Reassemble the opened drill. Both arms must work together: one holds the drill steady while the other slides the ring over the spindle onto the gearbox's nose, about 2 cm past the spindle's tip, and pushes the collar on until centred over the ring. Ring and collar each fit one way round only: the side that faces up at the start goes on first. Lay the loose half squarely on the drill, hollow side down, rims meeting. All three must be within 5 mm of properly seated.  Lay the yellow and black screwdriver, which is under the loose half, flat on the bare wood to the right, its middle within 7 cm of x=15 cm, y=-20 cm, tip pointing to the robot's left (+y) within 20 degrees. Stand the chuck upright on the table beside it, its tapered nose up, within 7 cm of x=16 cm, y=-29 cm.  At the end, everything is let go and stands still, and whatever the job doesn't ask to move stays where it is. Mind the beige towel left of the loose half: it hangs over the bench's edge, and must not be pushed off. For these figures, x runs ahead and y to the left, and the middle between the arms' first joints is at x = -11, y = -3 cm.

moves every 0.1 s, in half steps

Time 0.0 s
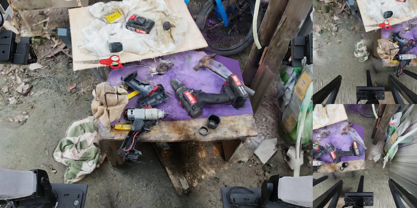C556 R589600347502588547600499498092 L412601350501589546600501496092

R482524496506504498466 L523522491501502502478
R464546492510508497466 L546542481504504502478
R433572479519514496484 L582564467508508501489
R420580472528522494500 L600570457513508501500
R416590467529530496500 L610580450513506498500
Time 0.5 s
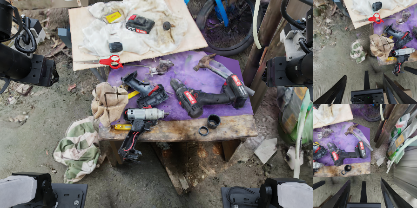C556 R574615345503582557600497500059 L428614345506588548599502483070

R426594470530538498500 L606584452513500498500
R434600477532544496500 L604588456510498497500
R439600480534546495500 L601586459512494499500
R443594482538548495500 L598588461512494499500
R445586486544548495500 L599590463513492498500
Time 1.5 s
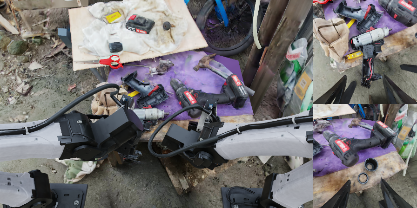C556 R539661336530556577595491470059 L476656326517581556594504466070

R499534516524516510500 L515556511507492500500
R503516515518510507500 L502532516504492499500
R505512511511506502500 L502520513504494499500
R505504506507504500500 L503508510
R506498505507502500500 L500504507
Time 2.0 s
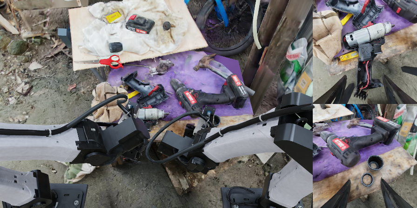C556 R538666337530553579594498465059 L478662327517580557594504467070

R506494505507502500500 L498500507
R506494505506502498500 L499498508
R506492505506502498500 L500498507
R506492505506502498500 L500498507
R506492505506502498500 L500498507
R506492505506502498500 L500498507
R506492505506502498500 L500498507
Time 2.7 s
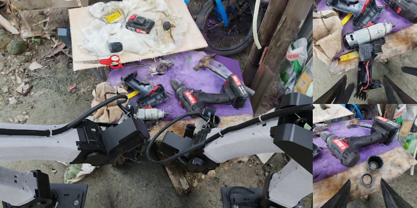C556 R538666337530552580594498465059 L478662327517580558595504468070

R504494505506502498500 L499498506
R502494503 L498498504
R502496503
hold
hold
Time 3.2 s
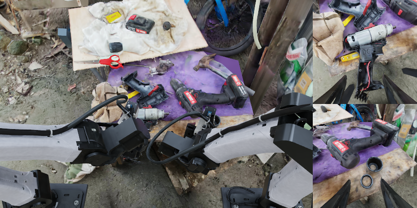C556 R538665338531551580594498465059 L478662328516579559595504469070

hold
R504514505 L501508502
R506526508 L502516503499500498500
R512540506496500498500 L502528503
R514548505494500495500 L501538504
R511542502494498495500 L499542506497500500500
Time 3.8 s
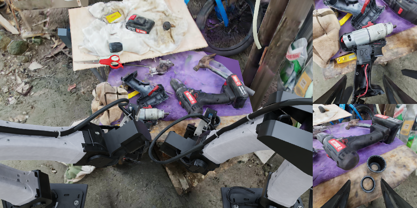C556 R539670340530550581593503463059 L480665329518578560595503469070

R507538500494498495500 L496544505
R503526498494496495500 L495538504
R502522499494498495500 L495532504
R503516498492498496500 L497524502
R502512499493498498500 L500518500
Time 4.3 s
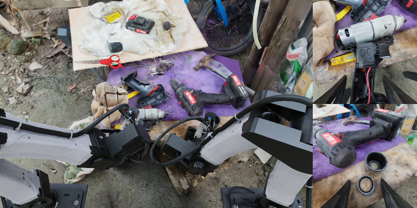C556 R540674340531550581593500464059 L479672330517578560596502471070

R499506498 L499512498
R500504497498498497500 L500508497
R500504497 L499504498
R500504497 L497502500498502501500
R500504497
R500504497
R500504497
R500504497
R500504497
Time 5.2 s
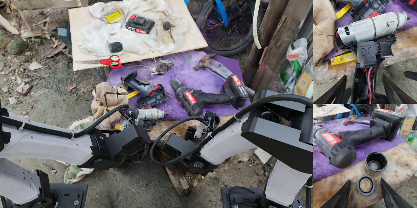C556 R540675340532550581593500464059 L479673330516578560596502471070

hold
hold
hold
hold
R499500498497500500460 L503502498497502500460
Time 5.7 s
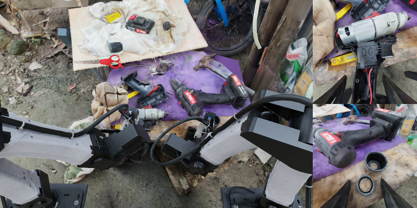C556 R540675340532550581593499464049 L479673330517578560595502470060

R500500500498500501460 L503502498497502500460
R496500501500500503462 L499502498498500501460
R496500501500500503467 L497500500501498502460
R497500500498498501467 L497500500501498502460
R496500501498500501467 L497500500501498502460
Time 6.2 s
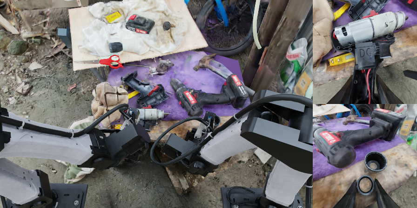C556 R541675340532550581593498464034 L479673330518579559595502469043

hold
R496500501
R494500502
R494500502
R493500500
R493500500
R494500502
R494500502 L498498504
R494500502 L498498504
R494500502
R494500502
R494500502
R494500502
R488490497490488503490
R483478490478476501490
R487462479463458487490
R494450475455446476490
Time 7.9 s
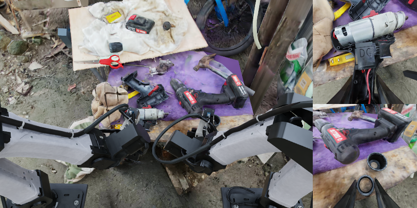C556 R540671338525558578597491476034 L479673330518579559595501470043

R495446484452438468490
R489444495454434467490
R494454505452430465490
R495458511452426465490
R508472514451424464490
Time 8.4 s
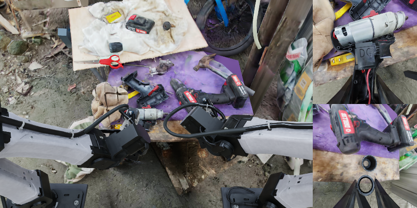C556 R546663336518577562592464518034 L479673330517578560595502470043

R512480516450422462490
R516486518450420462490
R518488521449420463490
R521492522449422463490
R522492524450422465490
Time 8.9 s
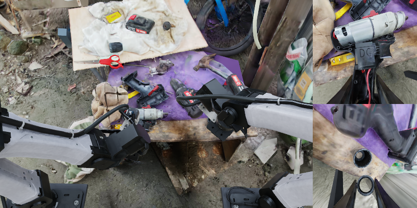C556 R555663338522590537562458566034 L479673330517578560595502470043

R524490527451424464490
R530488530453426463490
R530496530454430464490
R530500530457432465490
R521516532458436466490
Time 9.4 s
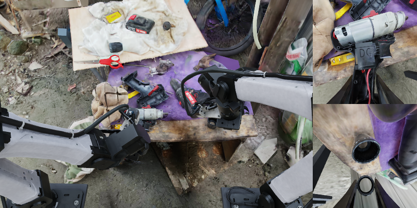C556 R561664341534592517522474594034 L479673330517578560595502470043

R515526531461438467490
R502536530470450472490
R494540529480460480490
R495530521489474488490
R497522510494484495490
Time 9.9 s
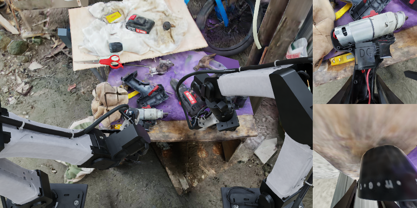C556 R564674343547588507491497600034 L479673330517578560595502470043

R495508506499490498490
R494502505500494500490
R506502491495496496490
R516502478490500493490
R514502482492500493490
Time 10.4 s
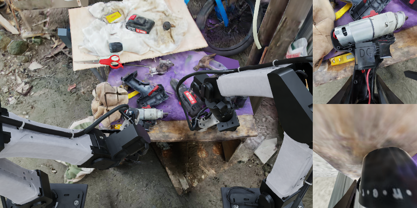C556 R565674343549587506489499599034 L479673330517578560595503470043

R511502485495500496490
R504502492
R504502495
R504502495
R502502493
R501502494
R501502494
R501502494
R502502493
R504502495
R502502496
R501502494
R501502494497500500520
R501502494497500500520
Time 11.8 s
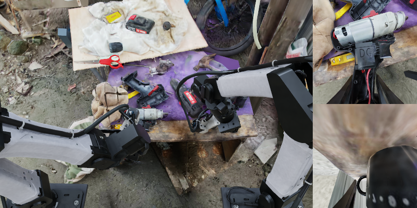C556 R566674342550587506488500599043 L479673330517578560595503470043

R501502494497500500517
R501502494
R502502496
hold
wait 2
R491500504503498518500
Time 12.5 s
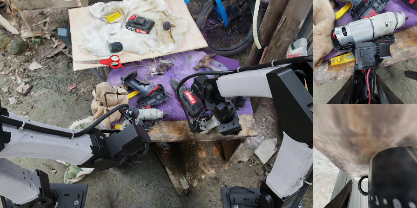C556 R566674342550586505488501599052 L479673330517578560595503470043

R481500511508498534500
R482494513505498551500
R483484515502496560500
R487482512498494566500
R484486509497490567500
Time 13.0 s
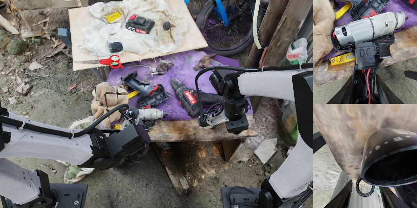C556 R567675343528596504491498600052 L479673330517578560595503470043

R480488507498488568500
R477488509501488569500
R479488508499488570500
R479488508498490568500
R477484516502490563500
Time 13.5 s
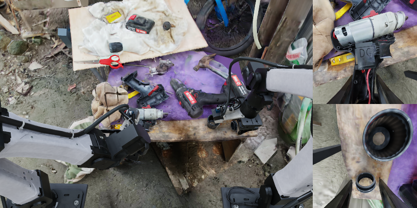C556 R569675342488599498491501600052 L479673330517578560595503470043

R474480526505490558500
R475478530510490547500
R478476531513492538500
R482478526510494525500
R485482523510498517500
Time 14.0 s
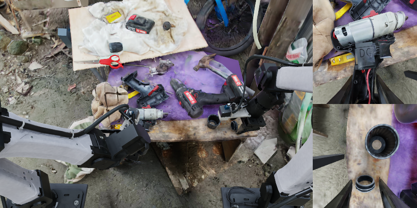C556 R567675343467594496487500599052 L479673330517578560595503470043

R491490509501500509500
R499498491495502504500
R500498493
R501496502
R500496503
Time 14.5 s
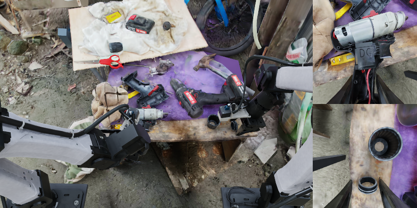C556 R567675342466594494487502599052 L479673330517578560595503470043

R500496503
R501496504
R501496504
R501496504
R501496504
R501496504
R501496504
R501496504
R498496504
R498496504
R498496504
R496496505
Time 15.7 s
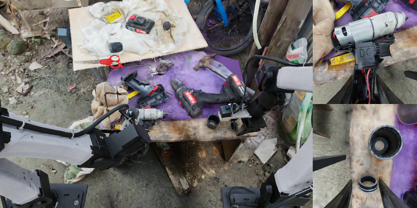C556 R567675342466594494487502599052 L479673330517578560595503470043

R496496505502500503460
R496496505502500503460
R496496505502500503467
R496496505502500503467
R496496505502500503467
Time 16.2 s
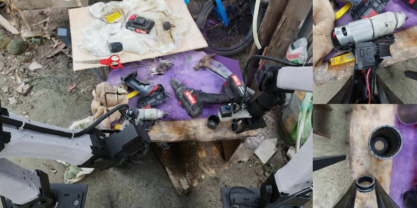C556 R567675342466594494488502599034 L479673330517578560595503470043

R496496505
R498498504
R498498504
hold
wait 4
R497464520509500499490
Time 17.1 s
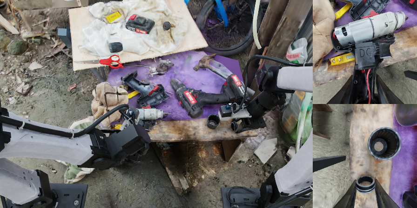C556 R567674342465593494488502599034 L479673330517578560595503470043

R494432539519500499490
R494396536519500496490
R493376525517500493490
R472378516512504489490
R453388517510506483490
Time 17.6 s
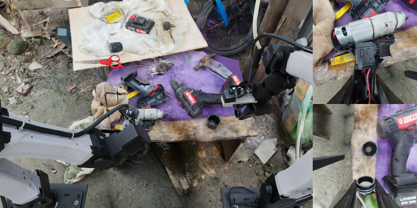C556 R566657345466594499487497599034 L479673330517578560595503470043

R415432522508512477490
R391470530507518472490
R377492521502524469490
R379498521501530467490
R384506520501532464490
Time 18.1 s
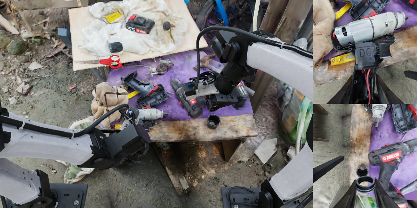C556 R538649348481598501486496599034 L479673330517578560595503470043

R388508520503532463490
R400524523506530468490
R408538527510528473490
R443568517506522478490
R468588504501516482490
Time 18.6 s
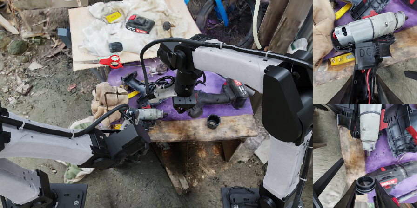C556 R517658351496600502496498600034 L479673330517578560595503470043

R477568512505512489490
R475546516504508492490
R475528516505506494490
R473518517508504497490
R476508518509502499490
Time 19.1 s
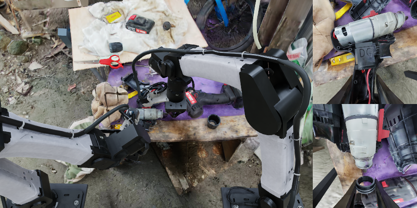C556 R513666353498600501500499600034 L479673330517578560595503470043

R481506514508502497490
R485504511508500497490
R489502508506500495490
R509506499501502492490
R526512488495502486490
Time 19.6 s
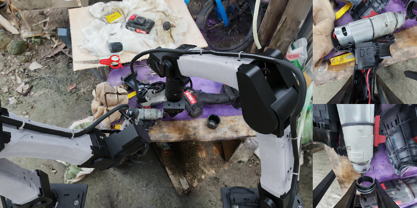C556 R512667353498600502500498600034 L479673330517578560595503470043

R525512490496502488490
R517512493499502488490
R512512496500502490490
R512512496500502490490
R512512496501500492490
R512510496501500492490
R512510496501502492490
R512510496501502492490
R512510496501502492490
R512510496501500492490
R512512496501500492490
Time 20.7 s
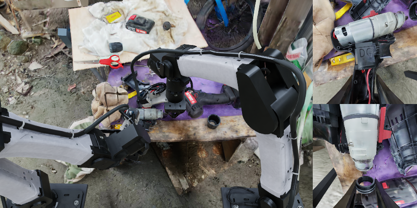C556 R513667352500600501500499600034 L479673330517578560595503470043

R509510496500500493490
R508508494500502493490
R506508495501502494490
R506508495
R508508497
R508508497
R506508495
R506508495
R506508495
R506508495
R506508495
R506508495
R506508495
R506506498
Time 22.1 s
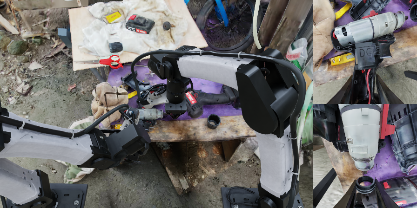C556 R515668352502600501501499600034 L479673330517578560595503470043

R504504499
R502504499
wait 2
R493502498
R483502497497498500490
R473502497
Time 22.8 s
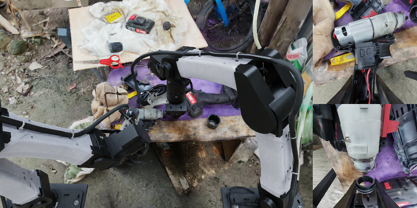C556 R515669352504600500502500600034 L479673330517578560595503470043

R463496500
R455488503502498506490
R456486505503498508490
R465488503503500508490
R470492502502500506490
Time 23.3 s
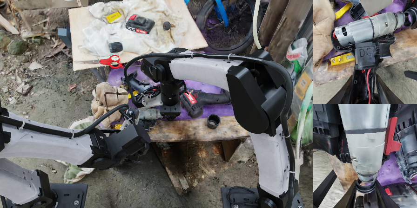C556 R511670351504600500501500600034 L479673330517578560595503470043

R468494504
R469498505502498506490
R474500504502498506490
R476500505502498506490
R478502504
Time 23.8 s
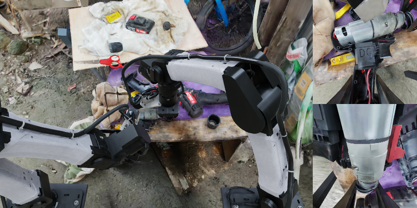C556 R509671351505600499501501600034 L479673330517578560595503470043

R478500504502498506490
R478498504502498506490
R480496503
R480496503
R480496503
R480496503
R480496503
R480496503
R480496503
R482496503
R482496503
R482496503
R482496503
R497482510502498516490
R512470516504498526490
R523468515505498534490
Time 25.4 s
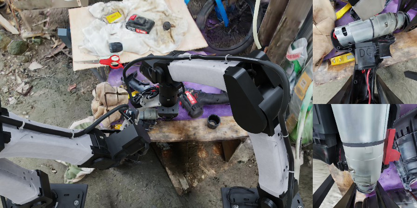C556 R509672352499600501501499600034 L479673330516578560596502471043

R533464508500498534490
R542446504504498512490
R541432502507496492490
R532452496504496482490
R522470504506498478490
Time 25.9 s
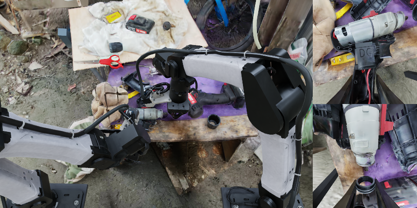C556 R515667352497600499501501600034 L479673330516578560596502471043

R507486510507498485490
R496502508504498492490
R496508508
R497504510
R498496511
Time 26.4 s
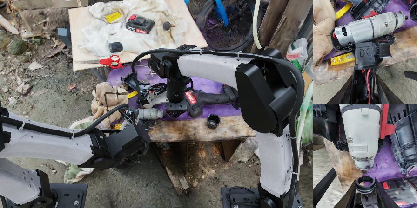C556 R514668353501600500500500600034 L479673330516578560596502471043

R500492510506502498490
R504496502503502498490
R506500495500502497490
R508500494
R508500494
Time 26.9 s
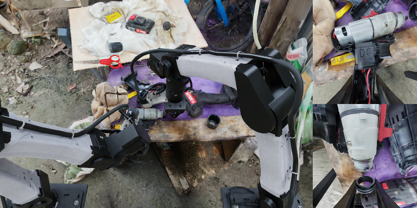C556 R514668353501600500500500600034 L479673330516578560596503471043

R509500496
R509500496
R509500496
R509500496
R509500496
R509500496
R508500497
R506498498
R504498499
R504498499
R504498499
R504498499
R504498499
R504496499
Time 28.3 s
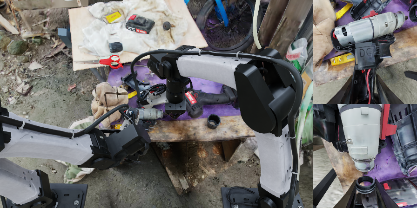C556 R514668352502600500501500600034 L479673330516578560595503470043

R503496498
R503496500
R502496499
R500494500
R500494500
R490494500501498502490
R480494500
R473496500501498504490
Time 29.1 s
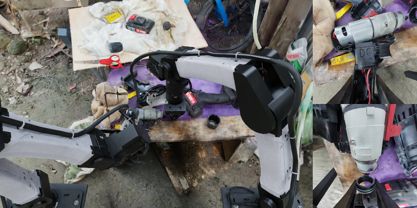C556 R514669351503600499500501600034 L479673330516578560595503470043

R466496505
R463496507
R461498508
R469498505
R476500505
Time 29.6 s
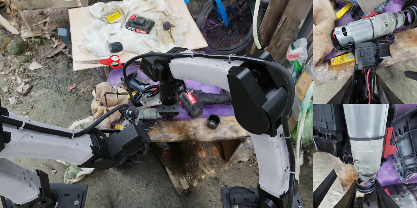C556 R509669351502600501499499600034 L479673330516578560595503470043

R479502505
R479506505
R481508504
R482508506
R482512503
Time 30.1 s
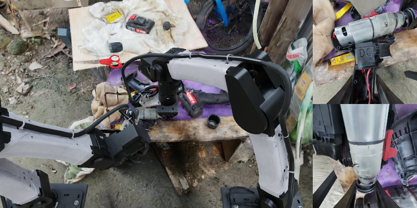C556 R508669351502600500500500600034 L479673330516578560595503470043

R482512503
R484512502
R484512502
R484512502
R484512502
R484512502
R484512502
R484512502
R484512502
R484512502
R484510502
R484512502
R484512502
R499498508501498514490
R513486515502498526490
R524484512501498532490
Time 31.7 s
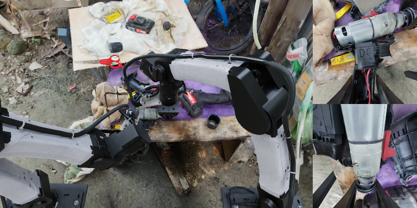C556 R508669351500600501500499600034 L479673330516578560595503470043

R531482509499498533490
R544462505501498509490
R545436507507496492490
R530442503507496485490
R517458510508496484490
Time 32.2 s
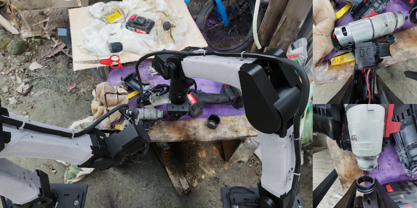C556 R515668351497600498500502600034 L479673330516578560595503470043

R505476514509498491490
R494492512506498495490
R491498511
R494498512
R498492511
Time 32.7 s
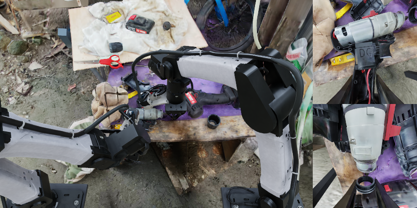C556 R514669352501600499498501600034 L479673330516578560595503470043

R500486510
R500488507
R502492503503502500490
R502492503
R504492502
R504492502
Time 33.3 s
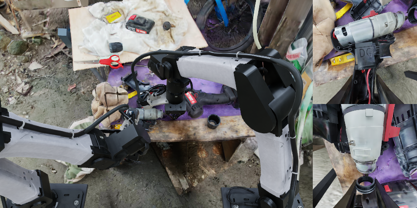C556 R514669352501600499499501600034 L479673330516578560595503470043

R504492502
R504492502
R504492502
R504492502
R504492502
R504492502
R502492503
R502492503
R501492502
R501494502
R501494502
R501494502
R501494502
R501494502
R490494500
R480494500
R470494500
R462496503500498500490
